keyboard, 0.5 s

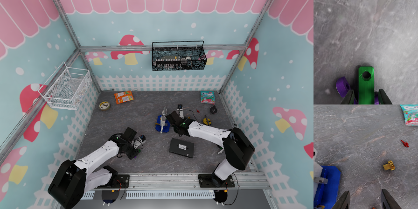R 158 752 486, 19 62 76, 98 -12 -14, 42. L -139 848 285, 26 96 12, 65 -8 -76, 32. Camera 876, 0 78 63, 100 0 0

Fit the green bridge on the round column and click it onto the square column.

L> d2 f6 w1 x1
